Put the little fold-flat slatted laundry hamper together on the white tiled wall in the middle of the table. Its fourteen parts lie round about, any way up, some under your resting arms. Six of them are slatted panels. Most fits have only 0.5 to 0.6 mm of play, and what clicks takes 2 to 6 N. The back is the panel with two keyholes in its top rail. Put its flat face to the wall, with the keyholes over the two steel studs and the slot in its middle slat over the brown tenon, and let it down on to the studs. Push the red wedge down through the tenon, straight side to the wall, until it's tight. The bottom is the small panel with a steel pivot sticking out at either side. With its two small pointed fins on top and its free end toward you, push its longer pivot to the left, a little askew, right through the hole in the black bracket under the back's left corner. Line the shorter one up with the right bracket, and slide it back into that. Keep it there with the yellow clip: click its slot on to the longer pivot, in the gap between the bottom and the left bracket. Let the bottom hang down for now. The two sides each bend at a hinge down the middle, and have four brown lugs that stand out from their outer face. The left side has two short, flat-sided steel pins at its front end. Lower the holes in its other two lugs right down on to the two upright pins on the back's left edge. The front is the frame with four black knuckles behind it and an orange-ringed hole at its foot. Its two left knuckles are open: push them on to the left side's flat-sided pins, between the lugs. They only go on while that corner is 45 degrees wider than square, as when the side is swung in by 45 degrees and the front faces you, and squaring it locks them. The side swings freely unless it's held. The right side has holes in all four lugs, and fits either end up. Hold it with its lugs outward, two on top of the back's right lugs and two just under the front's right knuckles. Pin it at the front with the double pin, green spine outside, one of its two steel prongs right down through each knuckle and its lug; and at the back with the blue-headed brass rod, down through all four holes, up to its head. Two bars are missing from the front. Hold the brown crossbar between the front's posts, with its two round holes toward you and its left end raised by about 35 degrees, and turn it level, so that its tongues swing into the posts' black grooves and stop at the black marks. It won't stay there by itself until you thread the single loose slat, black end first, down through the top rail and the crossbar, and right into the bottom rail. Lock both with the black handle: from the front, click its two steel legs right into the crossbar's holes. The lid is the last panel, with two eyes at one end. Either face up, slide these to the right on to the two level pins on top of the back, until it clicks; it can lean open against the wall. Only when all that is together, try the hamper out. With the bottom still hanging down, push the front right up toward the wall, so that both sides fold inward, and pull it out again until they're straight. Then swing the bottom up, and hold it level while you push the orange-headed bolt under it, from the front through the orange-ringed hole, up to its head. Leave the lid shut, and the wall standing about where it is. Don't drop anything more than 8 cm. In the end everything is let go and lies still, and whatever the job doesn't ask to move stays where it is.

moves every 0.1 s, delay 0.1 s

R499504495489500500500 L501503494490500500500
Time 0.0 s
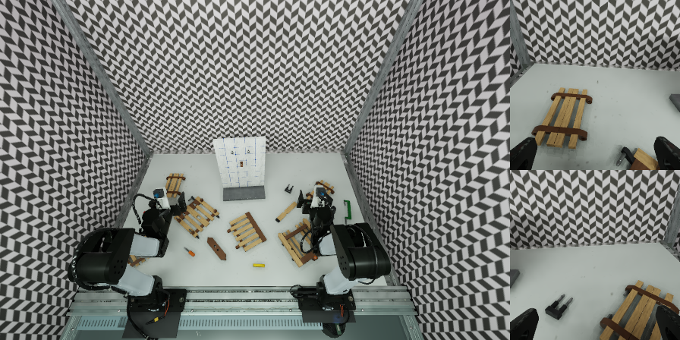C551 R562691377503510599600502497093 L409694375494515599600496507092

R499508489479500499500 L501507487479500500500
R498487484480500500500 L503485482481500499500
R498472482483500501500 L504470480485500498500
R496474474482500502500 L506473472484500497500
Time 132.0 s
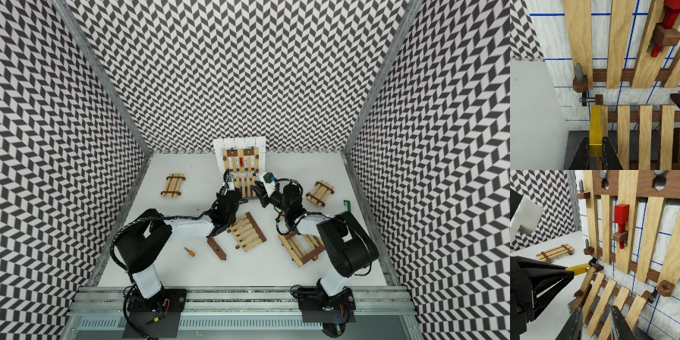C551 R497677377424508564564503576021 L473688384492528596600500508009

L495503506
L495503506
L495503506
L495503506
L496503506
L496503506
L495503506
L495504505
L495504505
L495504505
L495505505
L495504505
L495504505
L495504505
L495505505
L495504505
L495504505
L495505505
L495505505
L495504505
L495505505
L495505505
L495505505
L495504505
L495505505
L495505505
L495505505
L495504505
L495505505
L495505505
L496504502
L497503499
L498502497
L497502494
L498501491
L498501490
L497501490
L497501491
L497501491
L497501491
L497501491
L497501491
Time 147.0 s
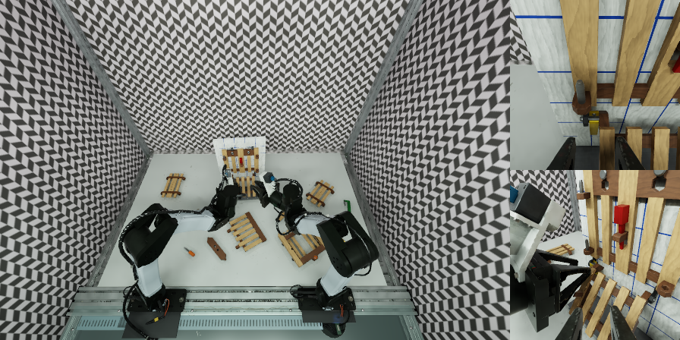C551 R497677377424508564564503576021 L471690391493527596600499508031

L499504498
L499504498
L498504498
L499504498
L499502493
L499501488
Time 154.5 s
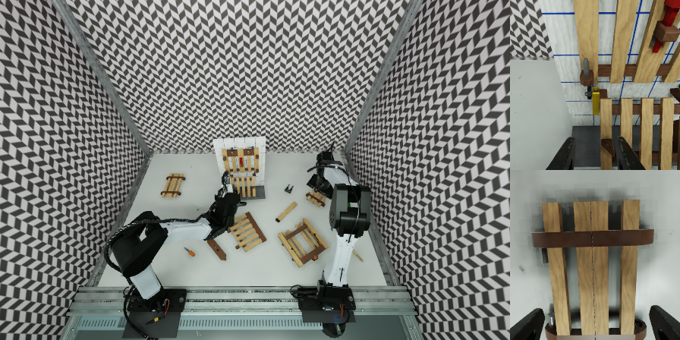C551 R580717391516597519576500435083 L471688381492528596600501508031

R501501504
R501501503
R501501503
R501501502
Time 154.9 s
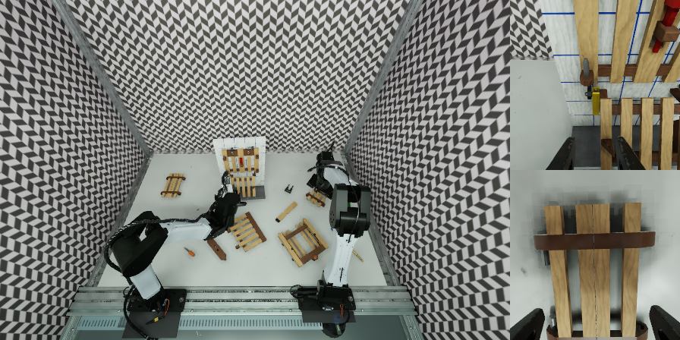C551 R580717391516597520576501435083 L471688381492528596600501508031

hold
hold
hold
hold
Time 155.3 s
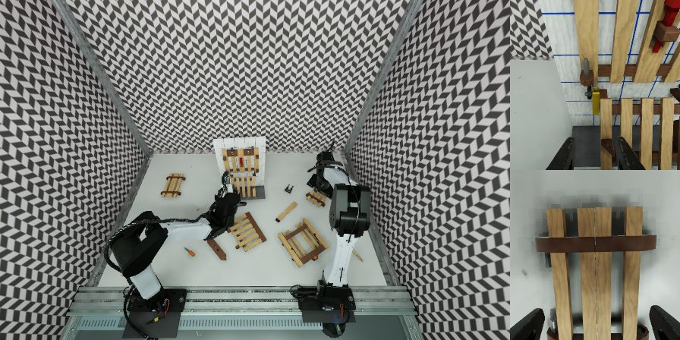C551 R580717392517596521576501435083 L471688381492528596600501508031

R501505501
R501508502
R502511502
R502508502
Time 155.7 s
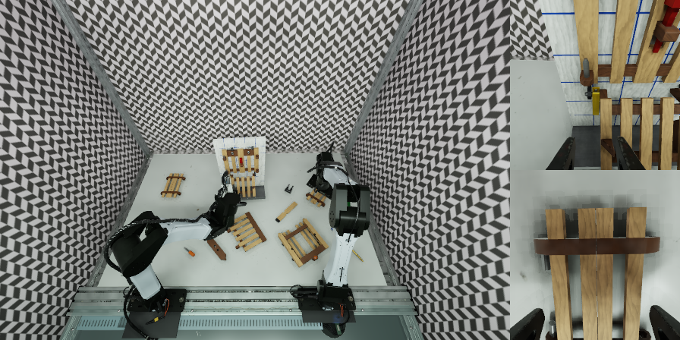C551 R581720392517596520577500436083 L471688381492528596600501508031

R502506502
R502505503
R502506503
R502508503500500501500
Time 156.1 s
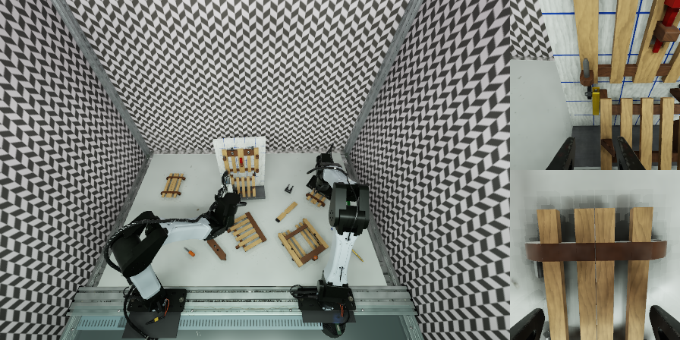C551 R581722393517596521577500436083 L471688381492528596600501508031

R502506502
R501502501
R500499502
R499498502
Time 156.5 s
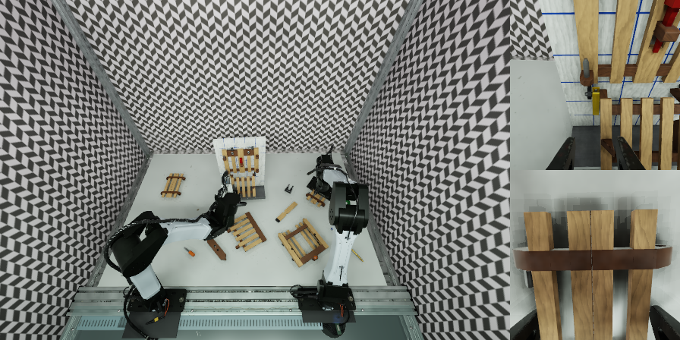C551 R582724393517597520577500436083 L471688381492528596600501508031

R499498502
R499498501
R499498501
R499498501
R498498501
R498498501
R498498501
R499498501
R499498501
